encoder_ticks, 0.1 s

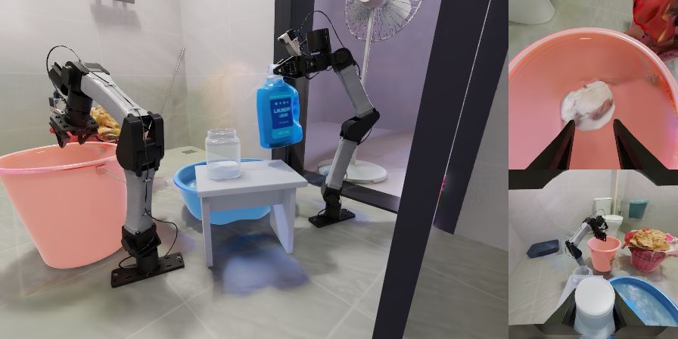R joints 59 77 137 -71 -24 -3, 73 -101 569, 11 98 -18, 99 -12 -4, 44. L joints 35 76 110 -86 0 0, 226 514 362, 49 35 -80, 58 -82 0, 52. Camera -700 341 533, 85 -41 -32, -43 -90 0
2717,2922,3606,1235,1771,2020,44,2449,2915,3295,1068,2046,2048,52

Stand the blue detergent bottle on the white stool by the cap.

2780,2961,3617,1287,1643,1993,0,2449,2915,3295,1068,2046,2048,53
